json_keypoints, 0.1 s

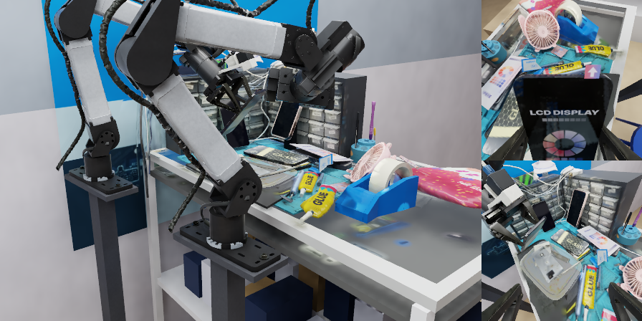R 258 -163 232, 58 73 -36, 73 -66 -15, 92. L 298 28 179, 25 -71 -65, -96 -29 -5, 72. Camera -499 -768 405, 67 68 -31, 71 -70 0
{"right": {"points": [188.0, -250.3, 275.7, 217.0, -125.9, 240.6, 299.3, -200.2, 224.3]}, "left": {"points": [267.9, 113.5, 256.7, 254.3, 14.2, 176.1, 342.6, 41.1, 181.0]}}

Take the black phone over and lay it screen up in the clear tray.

{"right": {"points": [182.5, -261.4, 286.5, 213.6, -140.4, 242.0, 290.2, -220.5, 220.8]}, "left": {"points": [274.7, 97.3, 249.3, 260.1, 22.8, 147.8, 338.8, 41.4, 155.4]}}
